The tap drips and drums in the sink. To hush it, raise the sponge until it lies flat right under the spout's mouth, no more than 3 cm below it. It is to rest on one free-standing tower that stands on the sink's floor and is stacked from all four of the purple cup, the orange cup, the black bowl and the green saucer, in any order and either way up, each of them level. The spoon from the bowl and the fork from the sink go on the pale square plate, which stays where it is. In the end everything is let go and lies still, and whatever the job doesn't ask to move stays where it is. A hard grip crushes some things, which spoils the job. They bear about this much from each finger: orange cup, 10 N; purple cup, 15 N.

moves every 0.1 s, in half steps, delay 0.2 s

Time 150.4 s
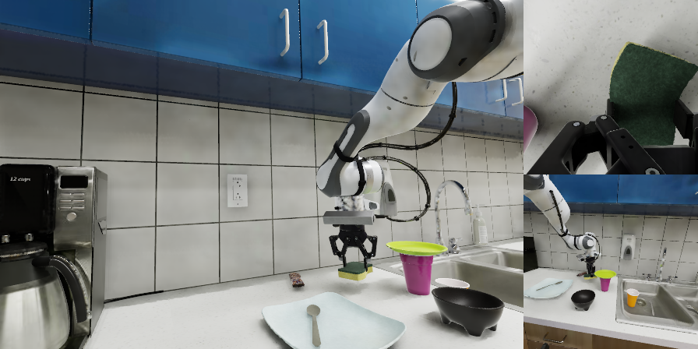C495 R571557447503600498412504547057e587442340

R487532507503504506490
R486526508503502506490
R484522507505502507490
R484520507505502507490
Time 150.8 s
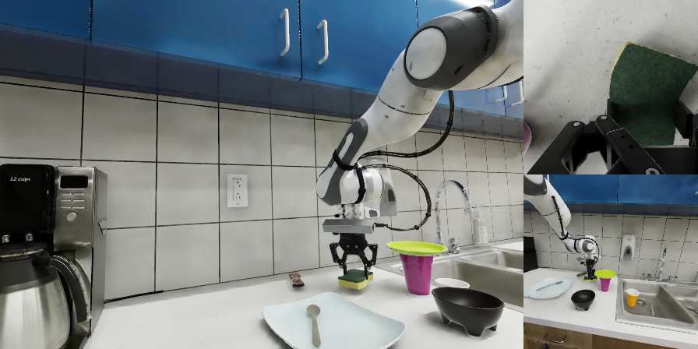C495 R571563447503600498412504548057e586444342

R485522506505502507490
R486518504503502506490
R486514504503502506490
R486508504503502506490
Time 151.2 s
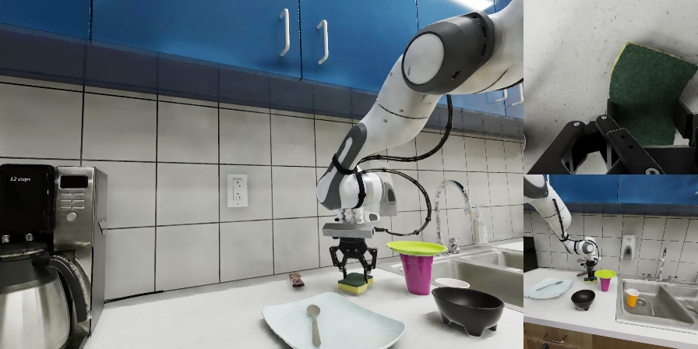C495 R571565448503600499412503548057e586446343

R486504504503502506490
R486502504503502506490
R486502504503502506490
R489502503503500506490
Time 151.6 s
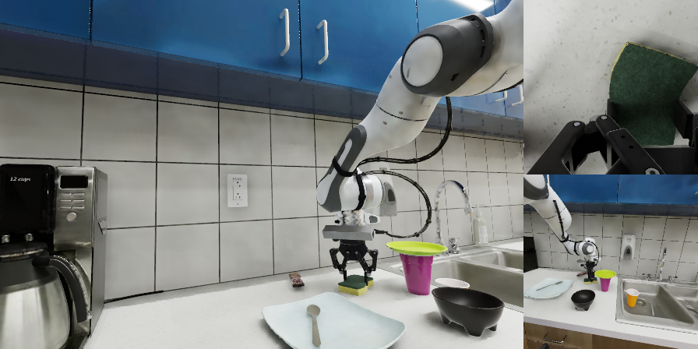C495 R571566447503600498413503548057e585446343

R493502501
hold
R502502496
R505502496
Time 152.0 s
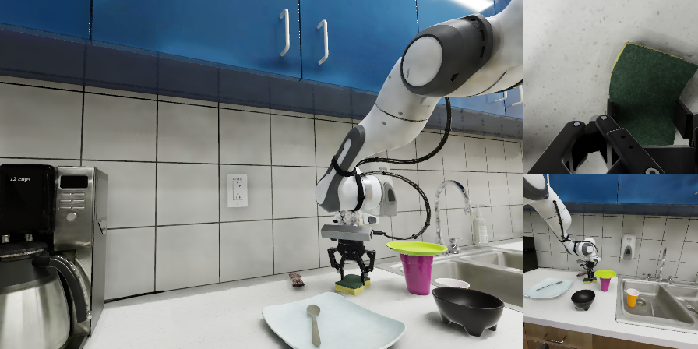C495 R569567449501600500413500550057e585446343

R505500496
R505500496
R502498496
R499496497
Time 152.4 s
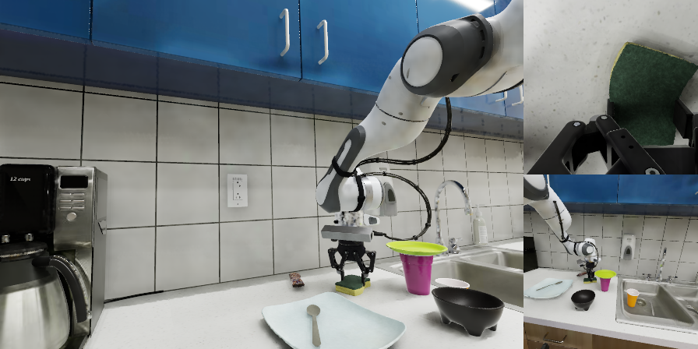C495 R569567448500600500413500549057e585446343

R499496497
R499496497
R499496497
R499496497
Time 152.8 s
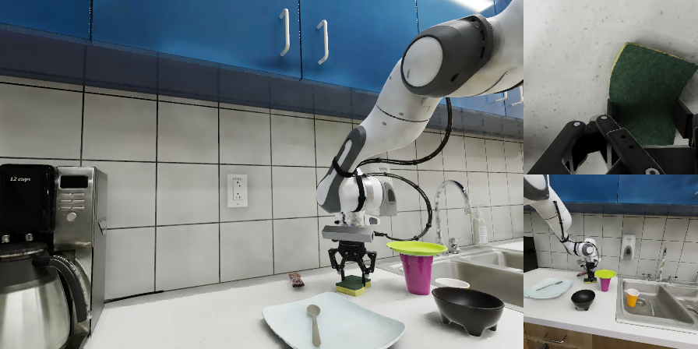C495 R569567448500600500413500548057e586446343

R499496497
R499496497
hold
hold
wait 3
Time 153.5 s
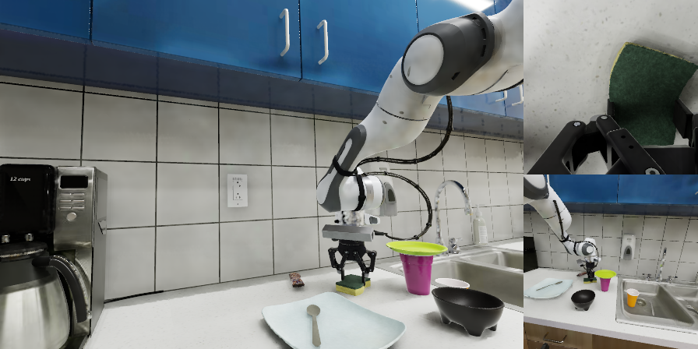C495 R569567448500600500413500548056e586446343

hold
R502500501500502500531
R502500501500502500531
R502476501500502500531
R502452501500500500525
R502410501498500499516
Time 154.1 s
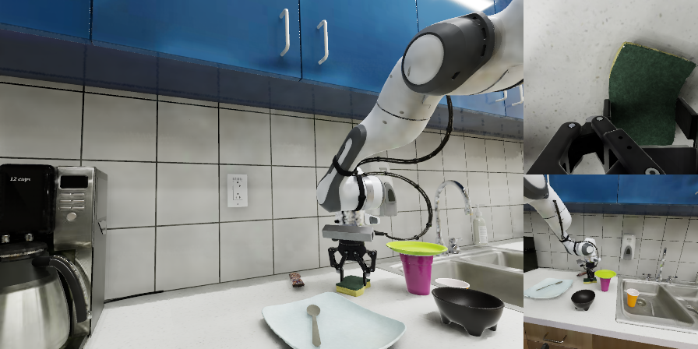C495 R569566448500600500413500549071e586445343

R503376495498500499508
R527356497500496496460
R552348501504492493460
R585360503507488492460
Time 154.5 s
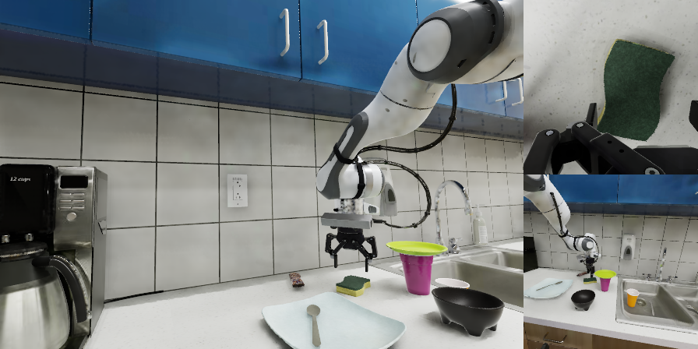C495 R568555449498600501413497549087e588441340

R605376503509484491460
R615412499509482491469
R614442496508482490477
R607462497507484492487
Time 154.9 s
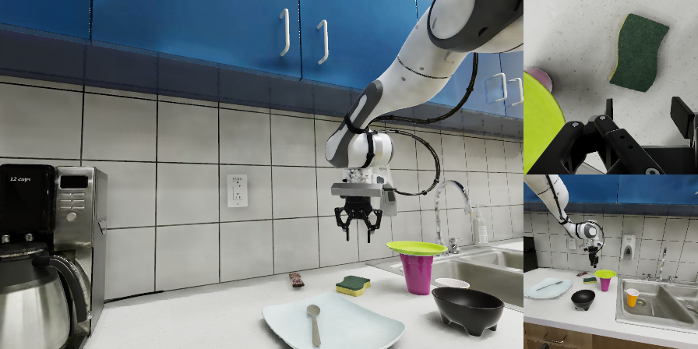C495 R580532451498600508410495543050e593432332

R579480498507486492495
R578490504507488492500
R583498507508486493500
R597500510508486493500
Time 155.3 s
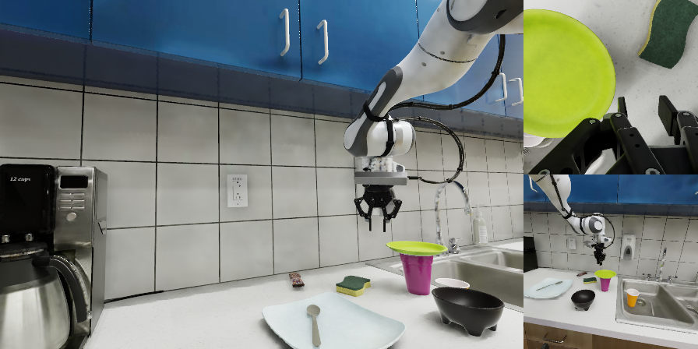C495 R592527451499599510407495537036e598428329

R582500509508488493500
R585498508508490493500
R584498510510488494500
R592498512509486496500
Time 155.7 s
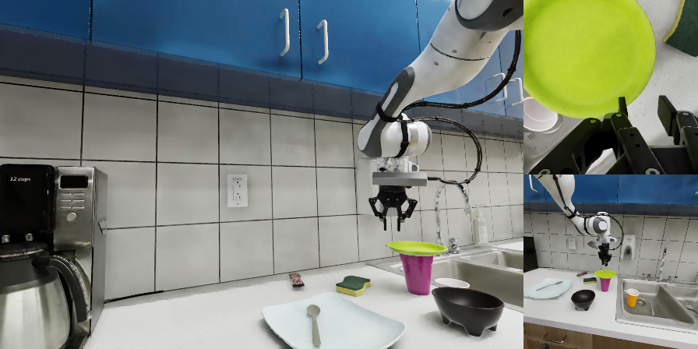C495 R606527452500599515405495532036e602427328

R577498510506490497500
R579498509508490498500
R580498512508488498500
R588498514511486497500
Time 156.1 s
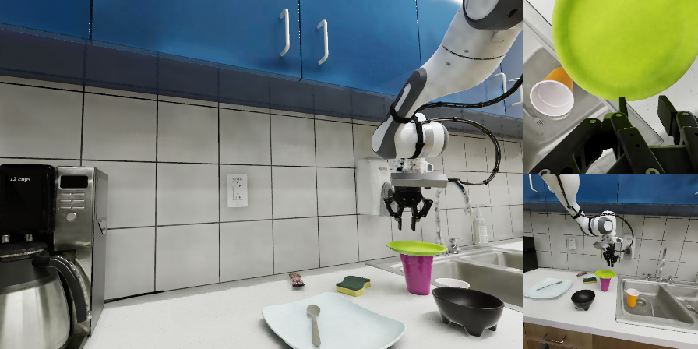C495 R616527453500598518404496527036e605427328

R574498511508490498500
R577500513508490498500
R579500514508488498500
R589500517511486497500
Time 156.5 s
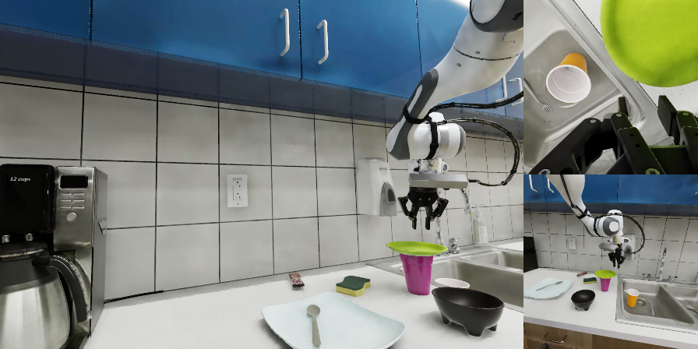C495 R628526454500598522403495522036e608427328

R574502515508490498500
R575508516508490498500
R577514522508488498500
R587520525511486497500
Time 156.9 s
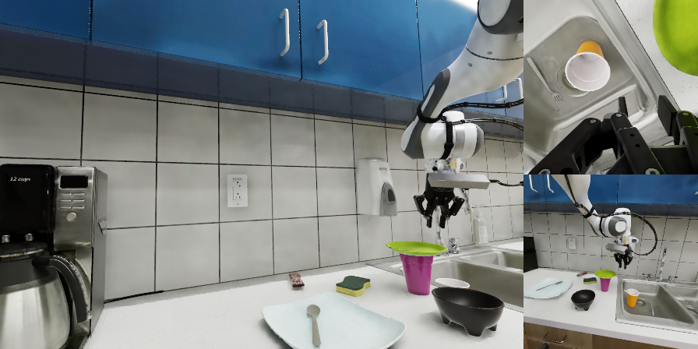C495 R641526455499597526402495517036e612427328

R572520526508488498500
R574530527509488496500
R574536532509486496500
R583542536511484497500
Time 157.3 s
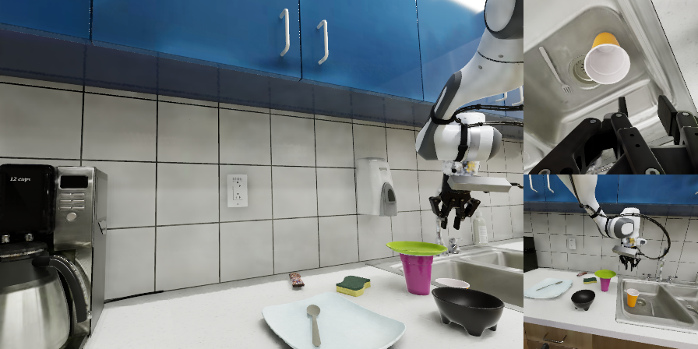C495 R652527455498595530401495511036e616428329

R569536533508488498500
R570544534509488496500
R568550538509488496500
R572560540511486497500
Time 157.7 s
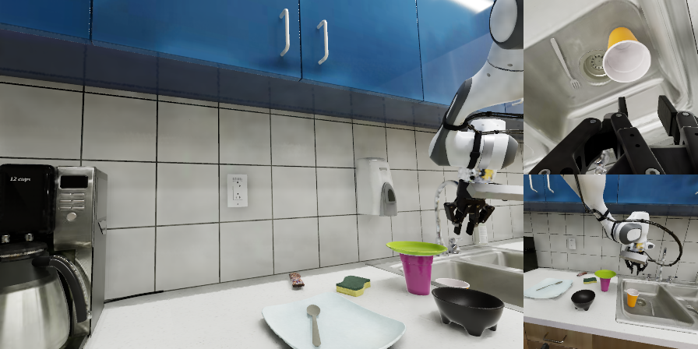C495 R663532455497594534400495505036e620431332

R559552537508488498500
R562558536509488496500
R562564536509488496500
R566572538511486497500
